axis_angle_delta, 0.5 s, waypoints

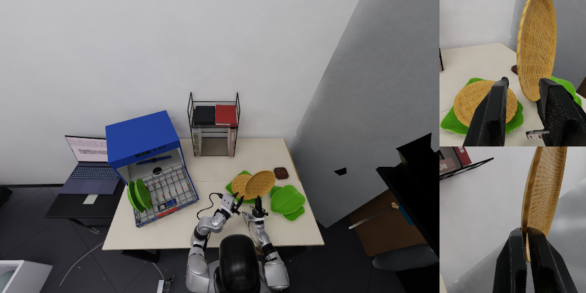R 338 -159 178, 75 3 66, -62 -29 73, 5. L 309 -48 274, 74 -66 -8, -64 -74 18, 27. Camera -46 71 1051, 65 -3 -76, -4 -100 1

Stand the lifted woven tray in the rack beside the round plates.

right position: -0.1 0.1 -0.2; rotation: -0.72 0.65 0.25 0.6; gripper: 0.0
left position: -0.1 -0.2 0.1; rotation: 0.05 -0.02 -1.00 0.5; gripper: 2.7
